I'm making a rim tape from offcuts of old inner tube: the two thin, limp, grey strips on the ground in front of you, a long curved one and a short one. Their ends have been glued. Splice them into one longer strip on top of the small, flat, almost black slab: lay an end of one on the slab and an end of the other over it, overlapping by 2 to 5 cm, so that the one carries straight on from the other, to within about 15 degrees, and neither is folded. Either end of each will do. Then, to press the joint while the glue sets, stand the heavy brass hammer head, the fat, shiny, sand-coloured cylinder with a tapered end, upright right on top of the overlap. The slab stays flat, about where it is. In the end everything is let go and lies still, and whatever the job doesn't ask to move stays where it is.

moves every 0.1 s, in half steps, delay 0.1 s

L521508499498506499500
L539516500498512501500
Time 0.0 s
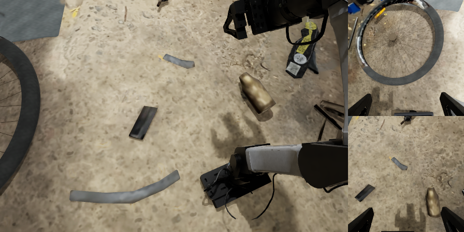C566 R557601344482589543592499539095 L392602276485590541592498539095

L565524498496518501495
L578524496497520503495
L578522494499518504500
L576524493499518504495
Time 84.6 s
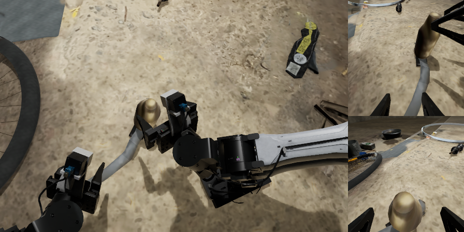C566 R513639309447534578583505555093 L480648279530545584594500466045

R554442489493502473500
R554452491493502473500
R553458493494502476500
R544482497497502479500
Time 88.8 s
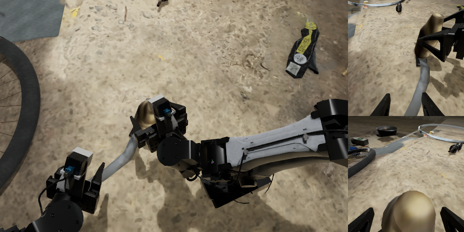C566 R509651313452533581585496552093 L480648279530545584594500466045

R490516508499494504500
R492518508498494501500
R494520509498494499500
R496522507498494499500
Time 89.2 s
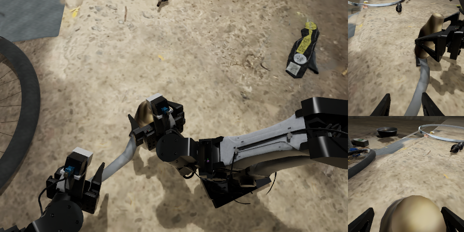C566 R508653315451532582585497552093 L480648279530545584594500466045

R494522507498492499500
R497520503498492499500
R498512501500494500500
R499508498500494500500
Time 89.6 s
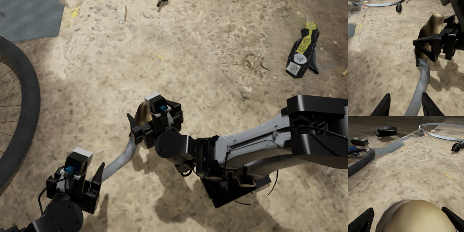C566 R507655316451532581585497552093 L480648279530545584594500466045

R501510498
R502510499499494498500
R505512497499494498500
R504512499499496498460
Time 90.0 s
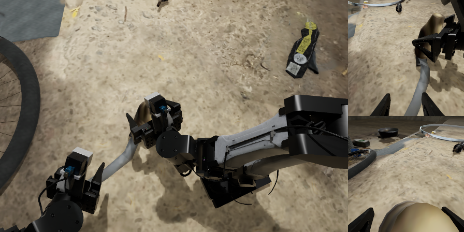C566 R507655316450531581585498553093 L480648279530545584594500466045

R502508499499498498460
R498502499500498500460
R498502499498498499460
R498502499498498499460
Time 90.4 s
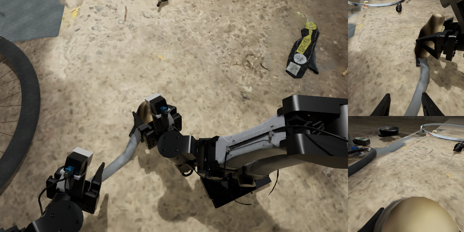C566 R507656316449532580584497554064 L480648279530545584594500466045

R498500499500500500460
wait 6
R498496499
R498492499
R498486499
R498482499
R498480501496500499490
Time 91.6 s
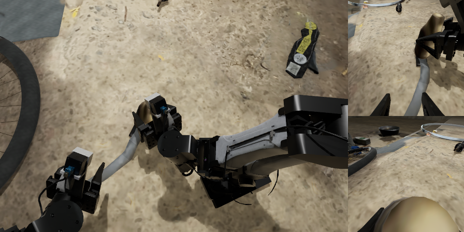C566 R507656316449532580584497555064 L480648279530545584594500466045

R497476503494500498490
R494472507492502500490
R492468508490504499490
R489464512487504501490
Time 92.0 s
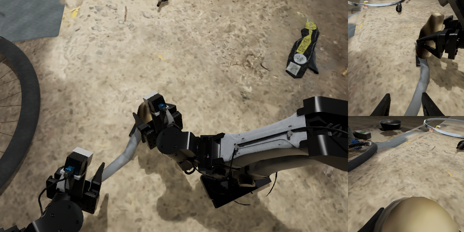C566 R507656316449538577582495557064 L480648279530545584594500466045

R486460513487506503490
R487458511492506508490
R487458509497506512490
R488456507502506517490
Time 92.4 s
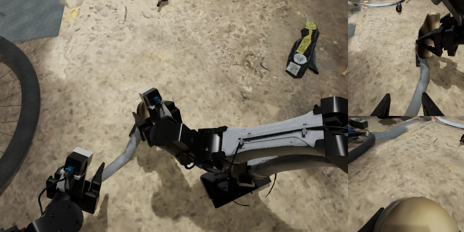C566 R507656316453548574582494557064 L480648279530545584594500466045

R487454509504506518490
R487454509504506518490
R487454509504506518490
R485454509506506518490
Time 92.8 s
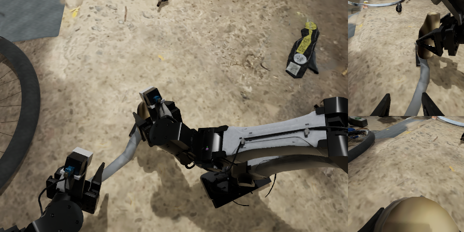C566 R508656316453549573582494557064 L480648279530545584594500466045

R483456510506506518490
R483456510508504519490
R483456510508504519490
R483460510506504518490
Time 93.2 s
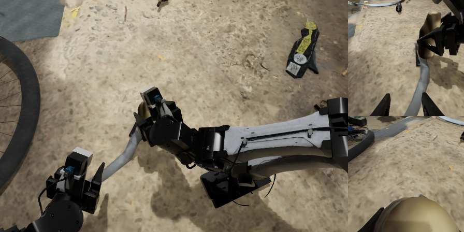C566 R508656316453550573582494557064 L480648279530545584594500466045

R485464510506504516490
R489472510505504512490
R494482507504504507490
R498490506503504503490
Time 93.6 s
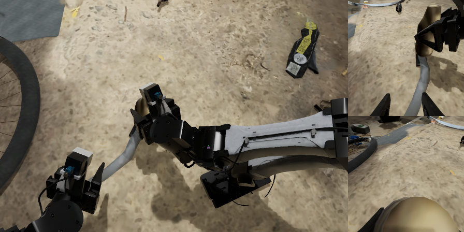C566 R506652317451546574583498556064 L480648279530545584594500466045

R501496502
hold
hold
hold
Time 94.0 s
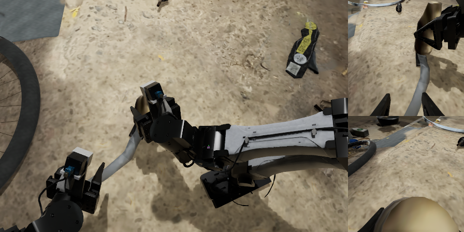C566 R506651317452544576584499554064 L480648279530545584594500466045

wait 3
R499506498501498498490
R499512498503500495490
R497516497504500493490
R497520497505500489490
R497522495505498489490
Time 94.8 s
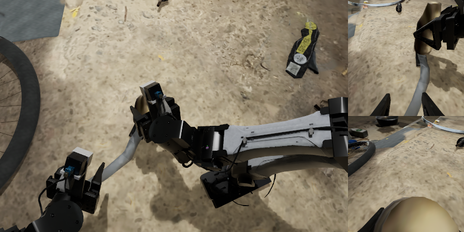C566 R506651318453544577584498554064 L480648279530545584594500466045

R497518497505498489490
R497516497506498493490
R499516498504498493490
R501518498503498495490
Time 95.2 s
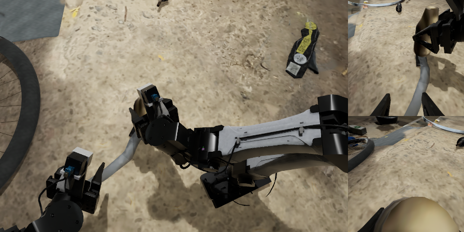C566 R505653317453544577584495554064 L480648279530545584594500466045

R503520497502498492490
R505524497502498492490
R509526496503498490490
R509528496503498490490
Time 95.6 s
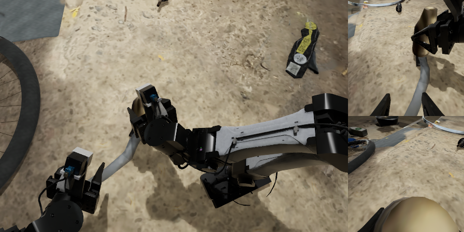C566 R504653318453543577584496554064 L480648279530545584594500466045

R512530495503498490490
R514530495501498490490
R514530493501498488490
R518530494501498488490
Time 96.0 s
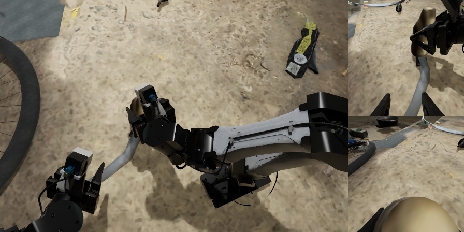C566 R503653318453542578584497553064 L480648279530545584594500466045

R518532494500498485490
R520534495500498485490
R520536493500498484490
R520534495500498484490
R518530494500498485490
R518528494499498487490
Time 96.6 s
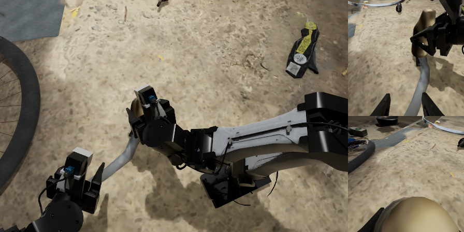C566 R503654318453542578584496553064 L480648279530545584594500466045

R518528494499498487490
R518528494499498487490
R518524496501498488490
R511518497501498490490
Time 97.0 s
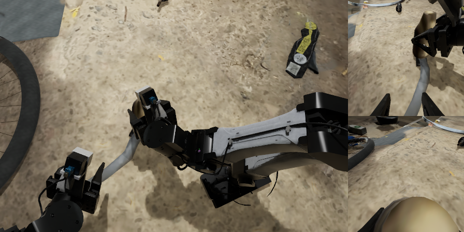C566 R504655317453543577584494554064 L480648279530545584594500466045

R509514498500498492490
R509512498500500494490
R508512500500500494490
R506512500500500494490
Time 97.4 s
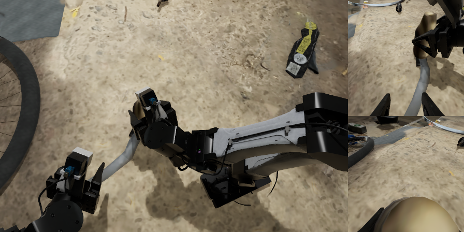C566 R505656317454543577584493554064 L480648279530545584594500466045

R506512500
R506510500
R506510500
R506510500
R506510500
R506510500
R506510500
R506510500
R506508500
R506508500
R507508498
R505508497
R505508497
R506508500
R506508500
R506508500
R504508499
R504508499
R504508499
R504508499
R504506499
R504506499
R504506499
R504506499
R504506499
R502506499
R502506499499500498531
R502506499499500498531
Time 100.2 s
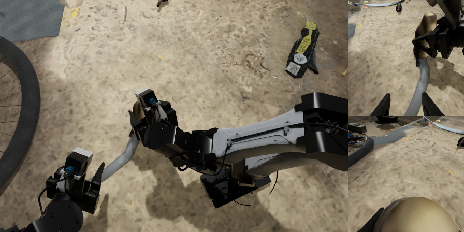C566 R505656317454543577584492554065 L480648279530545584594500466045

R502504499499500498527
R486490498498498506500
R480484499499496512500
R478482498499496512500
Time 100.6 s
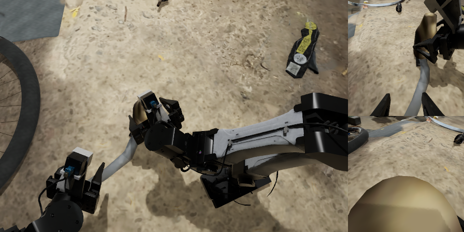C566 R508659317458546578584486553093 L480648279530545584594500466045

R478482496499496512500
R480486497499496510500
R484488498498498508500
R488490499498498506500
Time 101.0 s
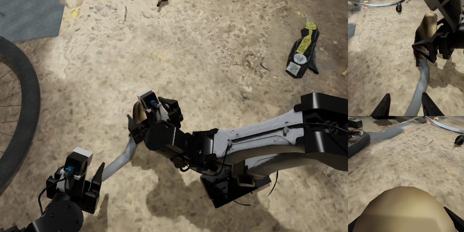C566 R507658317456545578584489553093 L480648279530545584594500466045

R492494498
hold
hold
hold
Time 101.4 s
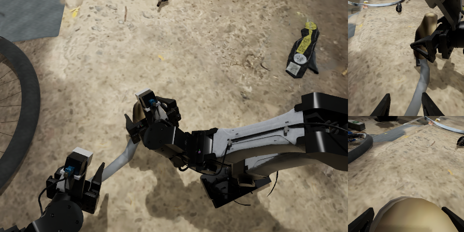C566 R505657317455544577583491554093 L480648279530545584594500466045

R505494497
R508488494
R513482491
R514482487
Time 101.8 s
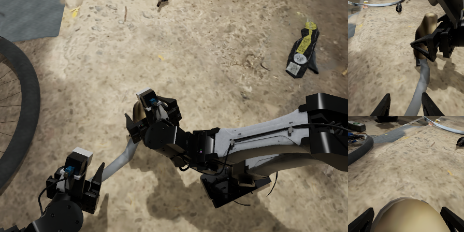C566 R506655317454544577583492555093 L480648279530545584594500466045

R518486486
R522488485500504494500
R526486486500504494500
R527484484502506494500
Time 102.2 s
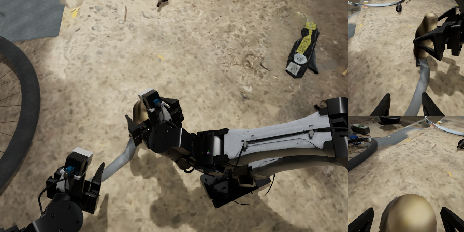C566 R506652314451543576582494556093 L480648279530545584594500466045

R527484484502506494500
R529486485502508492500
R530484489502508492500
R532482490502508492500
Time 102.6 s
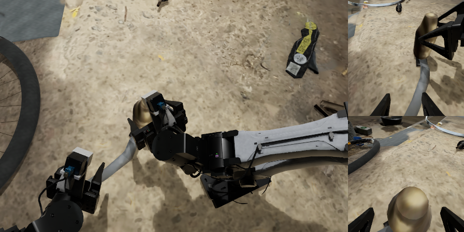C566 R508648310450544575582494557093 L480648279530545584594500466045

R531478492502508492500
R531478492502508492500
R535470493502508492500
R539464492500508494500
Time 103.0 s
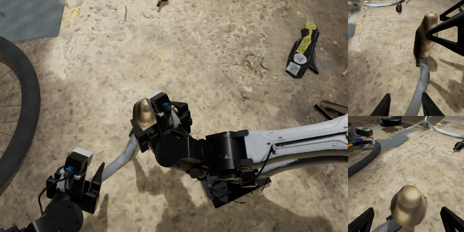C566 R510643308451544575582495557093 L480648279530545584594500466045

R546448491500508494500
R550440492498508493500
R554440491498508491500
R556444492497508489500
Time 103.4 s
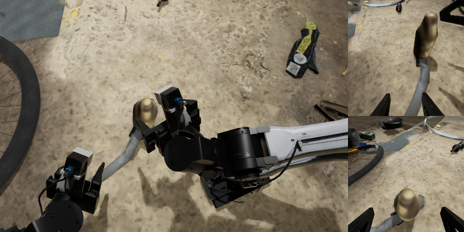C566 R513632305449544574582500557093 L480648279530545584594500466045

R555456494499508487500
R552462499499508487500
R545484503504508486500
R535498507505508489500
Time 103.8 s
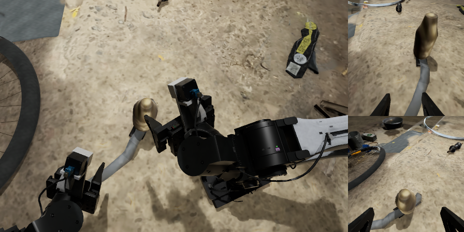C566 R516623302448547572582503557093 L480648279530545584594500466045

R525508509505506489500
R518504509506506491500
R516502508506506493500
R514500508505506495500
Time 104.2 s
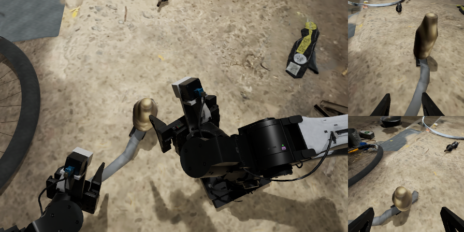C566 R519622302451549572583501556093 L480648279530545584594500466045

R511498507505504497500
R507498506
R501498502
hold
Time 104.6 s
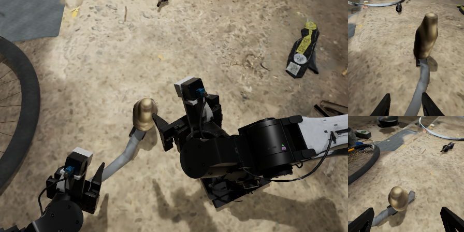C566 R521622303453548574584498554093 L480648279530545584594500466045

hold
hold
hold
hold
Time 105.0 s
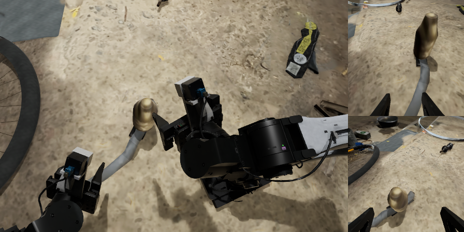C566 R521622304453548575584498554093 L480648279530545584594500466045

hold
hold
hold
hold
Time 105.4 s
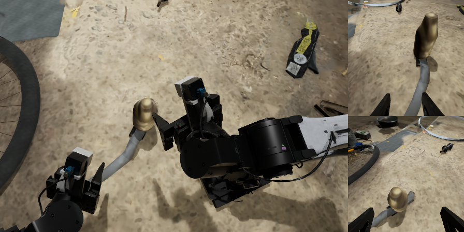C566 R521622304453548575584498554093 L480648279530545584594500466045

hold
hold
hold
hold
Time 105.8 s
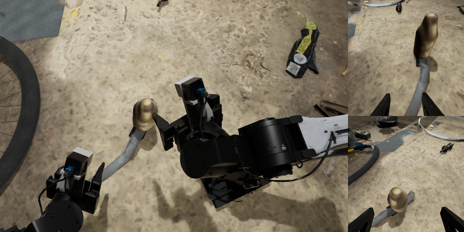C566 R521622304453548575584498554093 L480648279530545584594500466045

hold
hold
hold
hold
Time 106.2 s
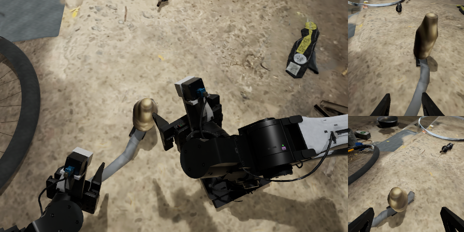C566 R521622304453548575584498554093 L480648279530545584594500466045

done
